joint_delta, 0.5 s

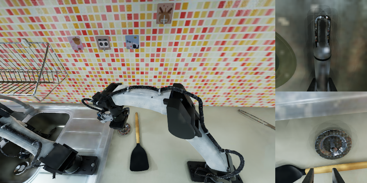R joints 68 134 121 -80 0 -15, 164 105 78, -2 -4 -100, 99 -11 -1, 28. L joints 71 140 67 0 3 -104, 148 706 -150, 15 26 -95, 7 96 27, 16. Camera -80 -4 565, 73 6 -68, 5 -100 -3

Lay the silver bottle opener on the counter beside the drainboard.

R500500500500500500501 L493397465440496494484
